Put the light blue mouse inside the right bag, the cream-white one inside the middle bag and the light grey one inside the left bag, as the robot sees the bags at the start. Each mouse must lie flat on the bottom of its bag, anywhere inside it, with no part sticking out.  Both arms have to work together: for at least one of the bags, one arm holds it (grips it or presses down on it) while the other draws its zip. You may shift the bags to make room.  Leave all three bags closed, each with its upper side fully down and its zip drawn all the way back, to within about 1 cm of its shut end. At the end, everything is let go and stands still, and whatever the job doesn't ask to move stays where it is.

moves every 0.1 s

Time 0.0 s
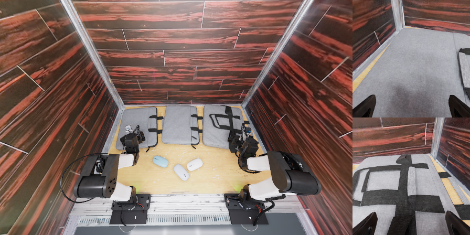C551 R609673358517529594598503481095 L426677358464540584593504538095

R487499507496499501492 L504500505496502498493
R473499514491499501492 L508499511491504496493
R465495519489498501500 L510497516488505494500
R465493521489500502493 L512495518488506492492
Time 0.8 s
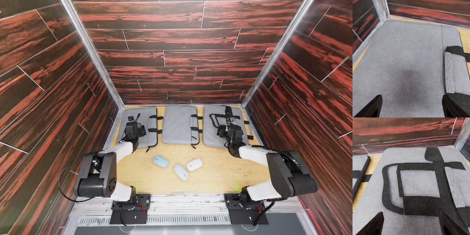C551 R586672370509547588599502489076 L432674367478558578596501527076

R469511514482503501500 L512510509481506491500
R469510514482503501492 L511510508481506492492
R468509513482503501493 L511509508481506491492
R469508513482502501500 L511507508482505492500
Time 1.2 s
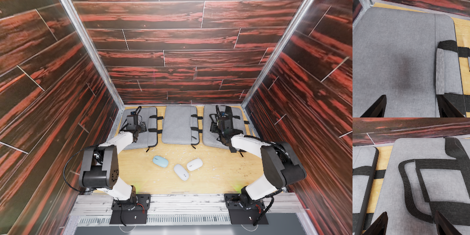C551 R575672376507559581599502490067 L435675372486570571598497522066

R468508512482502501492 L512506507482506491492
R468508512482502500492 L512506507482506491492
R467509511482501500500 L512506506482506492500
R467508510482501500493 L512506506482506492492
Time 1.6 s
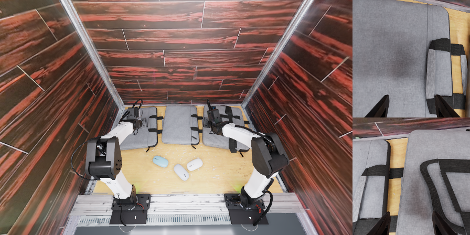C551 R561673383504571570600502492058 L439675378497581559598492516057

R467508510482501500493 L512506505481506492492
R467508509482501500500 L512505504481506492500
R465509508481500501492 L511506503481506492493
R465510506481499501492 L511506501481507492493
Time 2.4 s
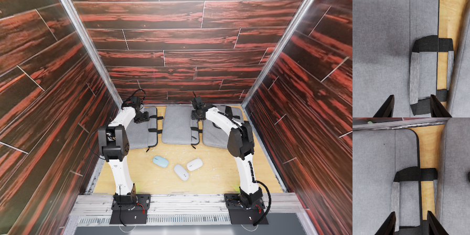C551 R541673394501586551600502494045 L445676386512592537598483510045

R485514498491501499500 L508508502492502497500
R486513499493500499500 L508507503494502498500
R488511498494500499500 L507506502494502498500
R491509497495501499500 L506504501495502499500
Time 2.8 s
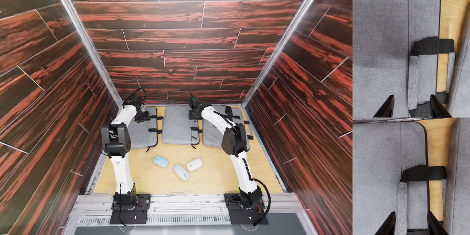C551 R536676395501588547600501494045 L445678388514593534598482510045

R491507499496501500500 L507503502496502499500
R492507499496501500500 L508504500496502499500
R491508499496500500500 L509504501496502498500
R492508499496500500500 L508504501496502498500
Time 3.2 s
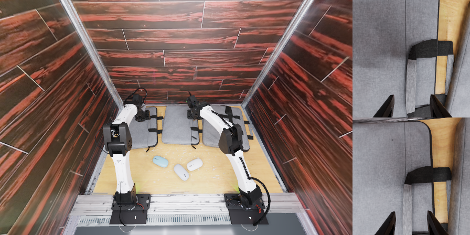C551 R534677396501589546600502494045 L446678390515593532598481510045

R494507497496500499500 L507504499496501499500
R496506496497501499500 L506503497496501499500
R498505495 L505502496497501499500
R499505495 L505502497
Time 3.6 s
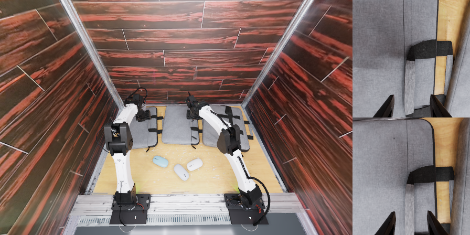C551 R533677396501589545600502494045 L447678390515594531598481509045

R499504496 L504502497
R499504496 L504502498
R499504497 L503501498
R499503498 L501501499
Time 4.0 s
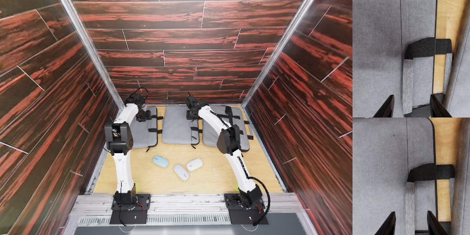C551 R533678396501590544600501494045 L448679390516594530598480509045

R500502500
hold
R501499502
R500498502
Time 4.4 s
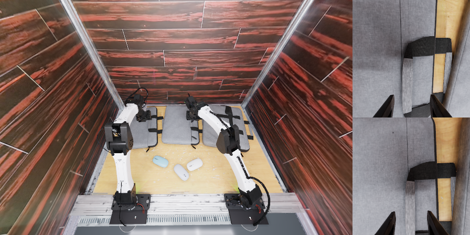C551 R533679395502590543600501493045 L448679389516594529598480509045

R501498502
R501499502
hold
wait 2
R501509500500500500492 L501509499500500500491
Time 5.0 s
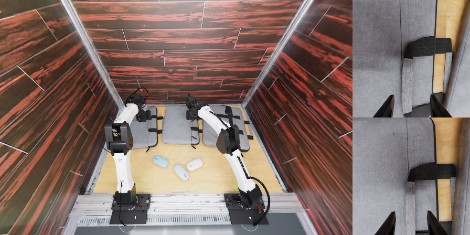C551 R532678395502590543600501493043 L448679389516594529598480509043

R501517500500500500492 L502517499500500500491
R501522500 L502524498
R500513501 L502521497
R499506504503500502500 L503517499
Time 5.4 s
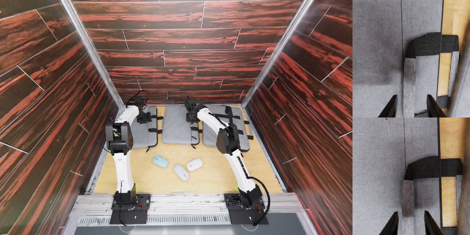C551 R533685395503591541600500493038 L448684389516594528598480509037

R499505504503500502500 L503514501
R500507502 L503515500
R499503502 L503515499
R499501503 L502515498
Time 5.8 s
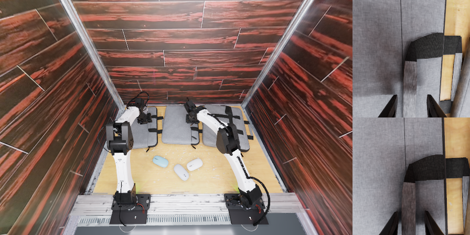C551 R533689395503591542600500493038 L448686389517594529598480509037

R500503502 L502515498
R500504501 L502515498
R500505498 L502514498
R500505496 L502511498
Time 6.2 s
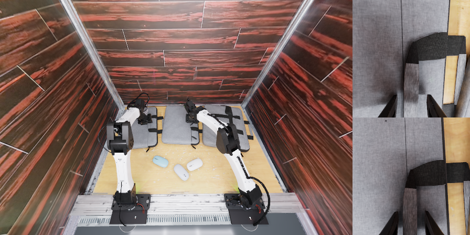C551 R532689397503589545600501493038 L448688390517594530598480509037

R501505495 L502510497
R501505494 L502510496
R501505494 L502510495
R500505494 L502510495
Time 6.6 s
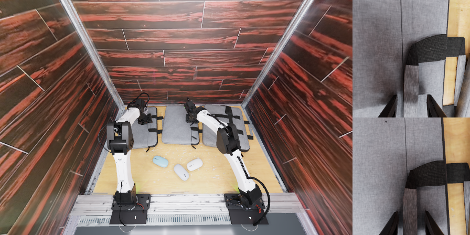C551 R532689397503589545600501493038 L448688390517594531598480509037

R500505494 L502510495
R500505494497499500500 L502509495
R501504494497499500500 L502508495
R501504495497499500500 L502508495
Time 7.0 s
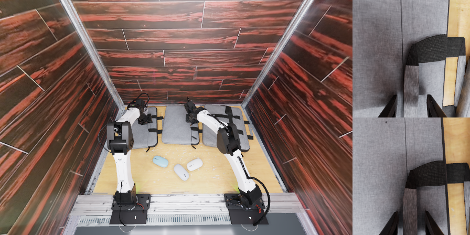C551 R532689397502589546600501493038 L448689390516594531598480509037

R501504495497499500500 L502508495
R500504494497499499500 L502507495
R500504495497499499500 L502507495
R500503496 L502506495
R501503497 L502506495
R500503496 L502506495
R500503496 L502506495
R500503497 L502506495
